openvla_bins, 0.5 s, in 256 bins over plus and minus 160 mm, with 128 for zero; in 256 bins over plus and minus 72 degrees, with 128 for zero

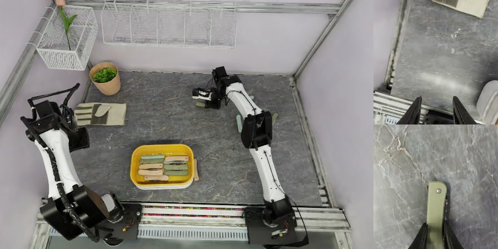R 105 -103 1109, -37 30 88, 16 -91 38, 23. L -392 74 799, -9 26 96, 96 -24 16, 40. Camera 936, 2 -48 -88

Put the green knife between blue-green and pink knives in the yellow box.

117 133 72 129 126 127 12 128 128 128 128 128 128 108
